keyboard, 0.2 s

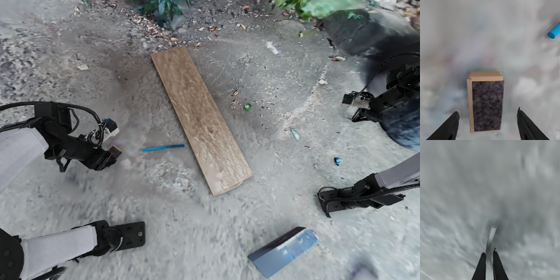R 673 615 342, -1 100 -4, 43 4 90, 7. L -309 595 152, 17 98 9, 84 -10 -54, 63. Camera 632, 7 93 35, 100 -8 0

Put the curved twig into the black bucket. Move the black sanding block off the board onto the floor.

R> a11 r27 w1 i3 e2 j2 x6 L> d3 r10
